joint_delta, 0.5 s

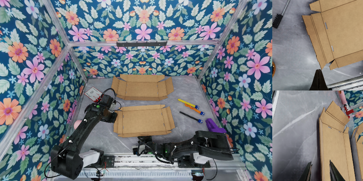R joints 81 90 26 28 26 -41, 123 41 48, 53 65 -54, 69 4 72, 33. L joints -17 71 60 -64 4 -2, 236 229 140, 22 -12 -97, -26 -96 6, 0. Camera -107 50 910, 61 1 -79, 0 -100 -2

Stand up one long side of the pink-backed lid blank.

R496534526528489483499
